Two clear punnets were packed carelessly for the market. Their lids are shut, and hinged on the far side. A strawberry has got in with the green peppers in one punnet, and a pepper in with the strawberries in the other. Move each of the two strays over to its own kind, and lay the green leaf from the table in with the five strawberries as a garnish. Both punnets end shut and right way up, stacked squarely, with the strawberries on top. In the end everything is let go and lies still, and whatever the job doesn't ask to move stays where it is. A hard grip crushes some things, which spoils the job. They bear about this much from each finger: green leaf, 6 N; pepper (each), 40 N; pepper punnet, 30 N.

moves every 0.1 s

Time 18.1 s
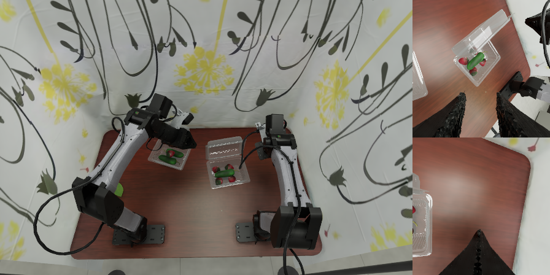C557 R564702367514590542596477517000 L489680357564577507569447450036

R511491546507500520500 L521508497509509516505
R511491547507500521500 L521512500508509517505
R511491545507500520500 L520512503508508517500
R501492535507497515500 L523512502508509517505
R490492525508494510500 L525513501509509518505
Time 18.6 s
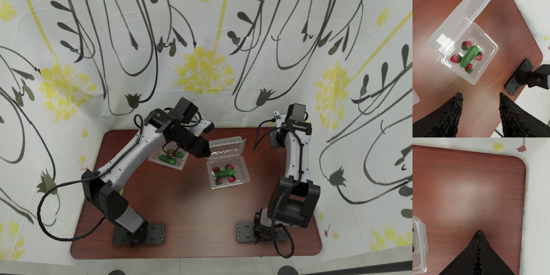C557 R573702376503591542600494507000 L501683351553585502565461435044

R486492520507493507500 L519511503508507516500
R487492519507493506500 L520515504509508517505
R489492519507494505500 L520518505510510519505
R489492519507494505500 L522523507511513521505
R491494516506495504500 L523528506512516521500
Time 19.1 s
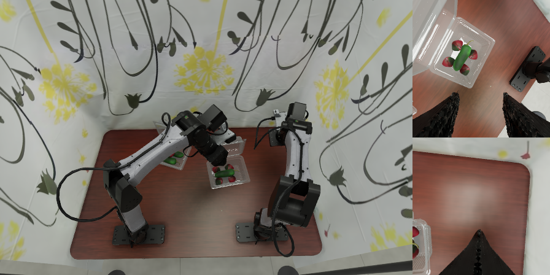C557 R571701379498589545599497510000 L514687346539592499558475422051

R494496512504496503500 L515532511512516522500
R495498507503497502500 L511533515513516522500
R497499504 L507536519513517522500
L505539521513519522500
L502539521513518521500
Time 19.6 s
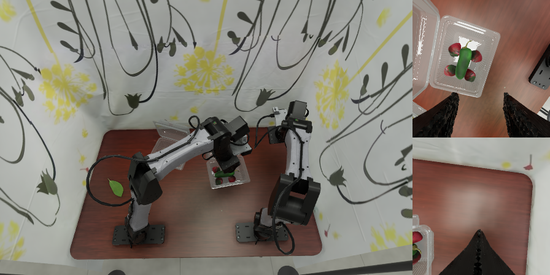C557 R570700382495587548599499513000 L522700346520598501542492410052

R500501498 L500535522512517519500
R500502498 L499529520511515516500
R500502498 L498518520510511512500
R500502498 L498516519509509511500
R500502498 L500515518509508510500
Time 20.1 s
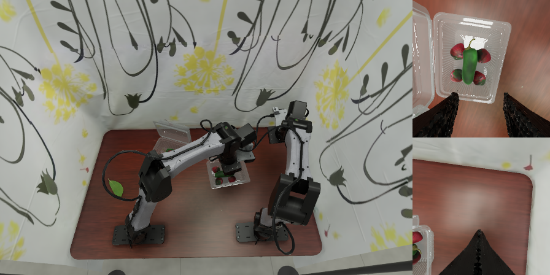C557 R570700382495587549599499513000 L523708348509599505529502404052

R500501498 L501517517508508510500
R500502498 L500517516507507510500
R500502498 L500516516507507510500
R500501498 L500514516508506509500
R500502498 L499514516508507509500
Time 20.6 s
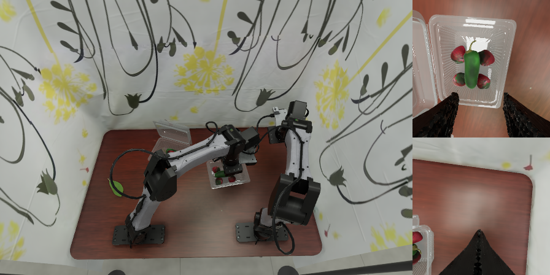C557 R570700382495587549599499513000 L524712349504600507522506403052

R500502498 L499514515507506509500
R500502498 L499512515506505508500
R500501498 L499510515506503507500
R500501498 L498507514506502506500
L498506513506502506500
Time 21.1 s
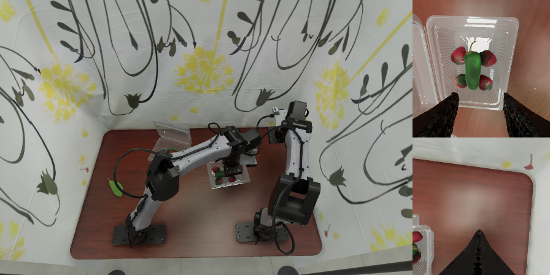C557 R570700382494587548599499513000 L524714349502600508519508402052

L498506513506502506500
L498506513506502506500
L497506511504502505500
L496505507503501504500
L496502504502501503500
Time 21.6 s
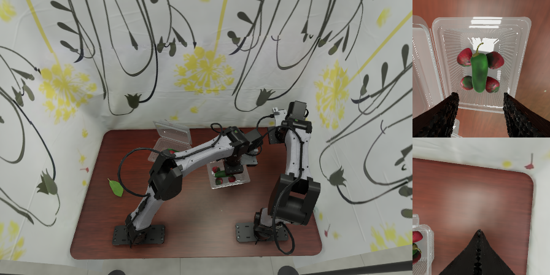C557 R570701381494588548599499513000 L524716352498599513517513402052

L497500502
L498500501
hold
hold
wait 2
R500499499499500500506 L496515501499501500500
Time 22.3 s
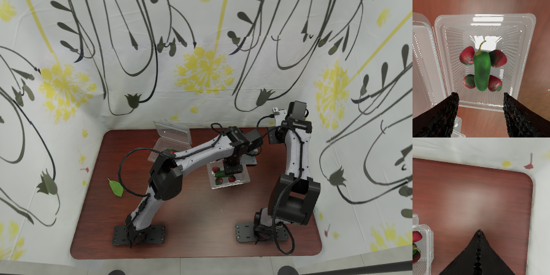C557 R570700381495588548599499513000 L524716353497599514516514402052

L492529502499502499500
L492529502
L494529505501503497500
L500524512503503493500
R500499502 L500518511503502493500
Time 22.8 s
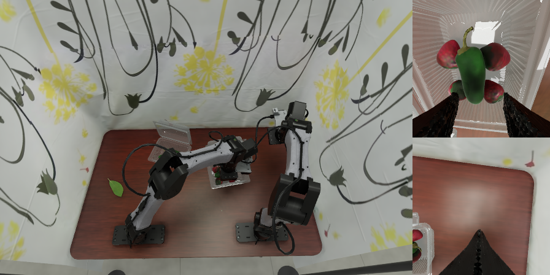C557 R570701381495588547599499513000 L519731351491599510511511401052

R500498502 L502511511503501493500
R501498502 L506506511504500492500
R501498502 L505510509503500493500
R501498502 L502514507502499494500
R501498502 L502509507502499495500
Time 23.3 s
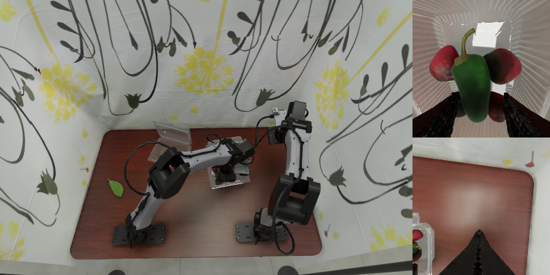C557 R570700381495588547599499513000 L519736353494599512510512401052

L503504506502499495500
L502501505501499496495
L501501504501499496495
L500501503501499497492
L499501503500499497492
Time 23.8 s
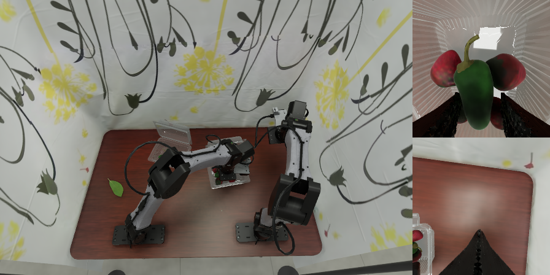C557 R570700381495588547599499513000 L520737354496599513510513401044

L499500502500499497492
L501497502500499497492
L501496501501500498492
L502494500500500498492
L502494499500500498492
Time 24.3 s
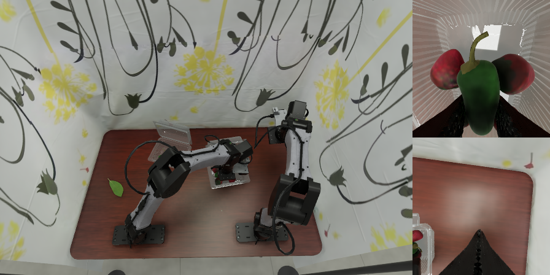C557 R570700381495588547599499513000 L519738355496599513511514402032

L501494499500500499492
L501494499500500499495
L501496499500500499495
L501489499500500500506
L500482499
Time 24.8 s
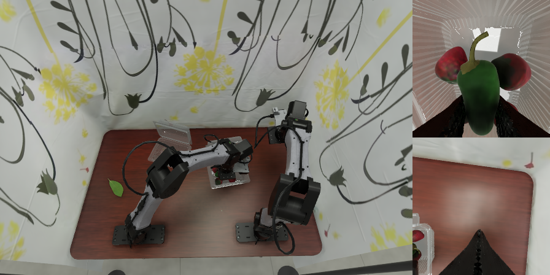C557 R570700381495588547599499513000 L519736355498599513512514402032

L500468497
L502455496
L502461496
L500461492
L497462489498500503500
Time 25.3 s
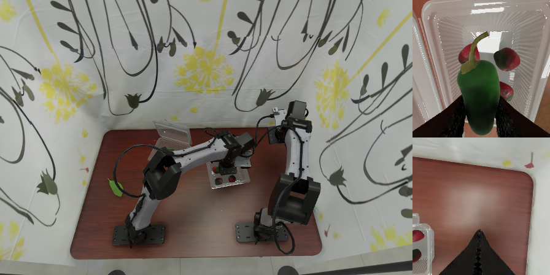C557 R570700381495588547599499513000 L520723356500599515512515402032

L497467489498500503500
L484476488
L467488486498500503500
L455496486498500503500
L466499492498500502500
